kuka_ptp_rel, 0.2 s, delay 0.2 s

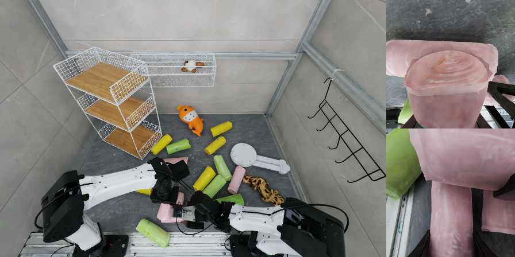R joints 63 78 20 10 -13 -24, 106 -17 34, 10 68 -73, 99 -1 12, 43. L joints -56 101 70 -64 6 -47, 147 53 81, -13 0 -99, -16 -99 2, 45. Camera -47 -54 801, 64 0 -77, 0 -100 0

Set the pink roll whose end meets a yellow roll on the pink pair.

R: GRIP(37.1)
L: PTP_REL {A1 -0.05, A2 -0.24, A3 -0.25, A4 0.29, A5 -0.03, A6 -0.06}
L: GRIP(40.2)
